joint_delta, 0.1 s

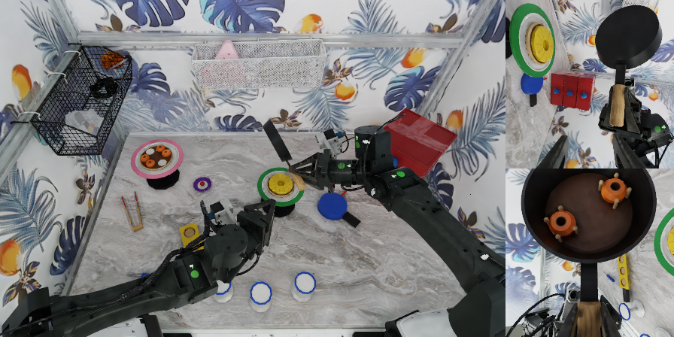R joints 20 83 74 -22 -49 54, 330 -51 304, 28 90 -33, 11 -37 -92, 20. L joints -62 64 41 13 -27 -99, 243 10 271, 81 -56 -15, 17 -2 99, 44. Camera -116 58 874, 62 -1 -78, -1 -100 1

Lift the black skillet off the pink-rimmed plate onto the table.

R516494488505510469480 L565477517293623525501
